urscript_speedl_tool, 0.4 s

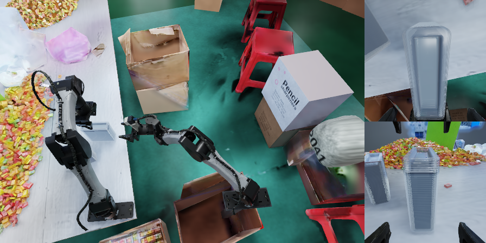R -333 908 500, -100 2 0, 0 1 100, 75. L -448 806 496, 1 100 1, 0 -1 100, 74. Camera 990, -2 86 52, 100 2 0

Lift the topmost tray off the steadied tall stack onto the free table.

speedl(in_tool([0.000, 0.000, 0.000, 0.00, 0.00, 0.00]), a=5) # right
rq_move(52) # right
speedl(in_tool([0.000, 0.000, 0.000, 0.00, 0.00, 0.00]), a=5) # left
rq_move(52) # left
